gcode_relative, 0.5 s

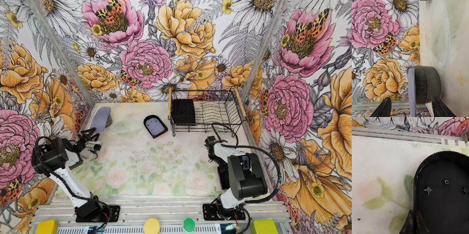R 212 -385 41, -4 -65 -76, -100 -4 8, 4. L 427 420 87, 87 -49 -7, -8 -1 -100, 55. Camera -125 -78 890, 64 0 -77, -1 -100 -1

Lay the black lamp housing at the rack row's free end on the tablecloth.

T1 G91 G1 X-2.3 Y-1.0 Z-0.1 A-0.4 B0.6 C0.0 S0.0
T2 G91 G1 X0.3 Y0.2 Z-0.1 A0.0 B0.0 C0.0 S55.9
